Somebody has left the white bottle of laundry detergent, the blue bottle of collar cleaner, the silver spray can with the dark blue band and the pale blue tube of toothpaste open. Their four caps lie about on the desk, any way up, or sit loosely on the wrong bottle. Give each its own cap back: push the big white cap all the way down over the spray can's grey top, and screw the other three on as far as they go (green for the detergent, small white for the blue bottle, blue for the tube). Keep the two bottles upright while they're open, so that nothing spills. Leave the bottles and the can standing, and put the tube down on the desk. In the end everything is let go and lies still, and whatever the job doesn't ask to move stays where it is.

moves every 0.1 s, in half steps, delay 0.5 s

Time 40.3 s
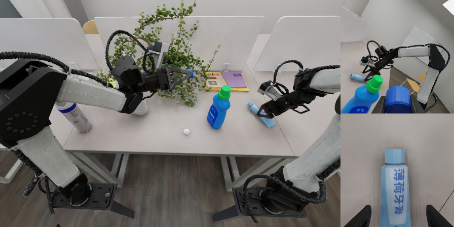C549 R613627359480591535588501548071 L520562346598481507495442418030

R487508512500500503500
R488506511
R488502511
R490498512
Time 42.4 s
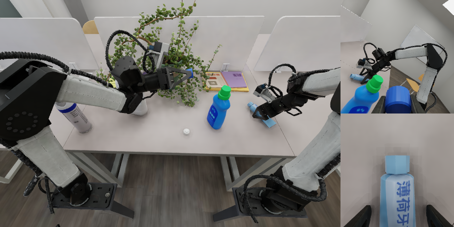C549 R611632361479591535588502548071 L520562346598481507495442418030

R499500499500500500460
R499494496 L500506506493498504490
R497488494499500501490 L500510511487496507490
R488472493496496504490 L496522523468488516490
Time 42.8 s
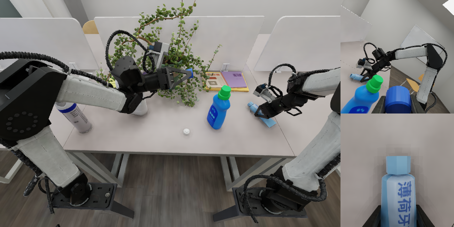C549 R611632361478591535588502548041 L520562346598481507495442418030

R478456491494494508490 L493534531454482524490
R454432507497484511490 L483544532438476533490
R437408526504474516490 L475554532429472539490
R414392548514464517490 L466556531426468544490
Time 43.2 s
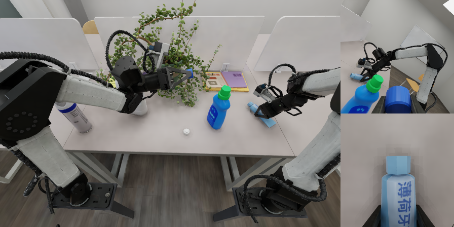C549 R611632361478591535588502548041 L520562346598482508496441419030

R395390555518456522490 L459552530426468547490
R378396548518452525490 L451544524428466549490
R371402544516450526490 L444542514429466550490
R366410532513450529490 L435544498429468553490
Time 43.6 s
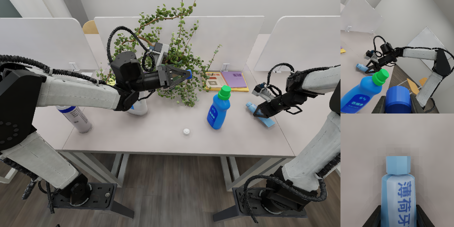C549 R607630361474591531586507551041 L518565348598496518509426433030

R365416522510450529490 L428542485429468556490
R364414510510450529490 L417538473427468560490
R363408503510450529490 L412530462427468563490
R362406493512450530490 L415524462433472560490
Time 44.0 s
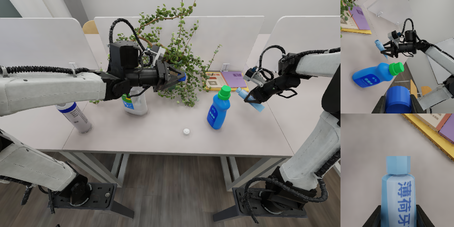C549 R591614372460585533573508568041 L513570352592524530534413464030

R363404486510452531490 L419530463434474559490
R365406473509452533490 L447524490458480540490
R367406469509452533490 L473504512480486519490
R367412463513452534490 L488502517491492508490
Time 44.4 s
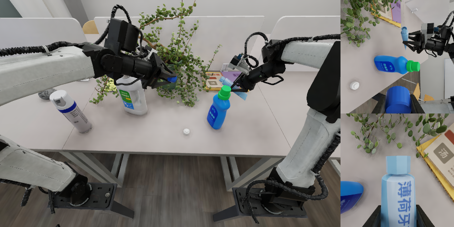C549 R570603378443577527552509585041 L504570351577555532559419497030

R367420463520452536490 L497502517494496503490
R366442453526448542490 L502512514494498503490
R366458453534444548490 L504516513494500503490
R376478446537444551490 L504516513494500503490
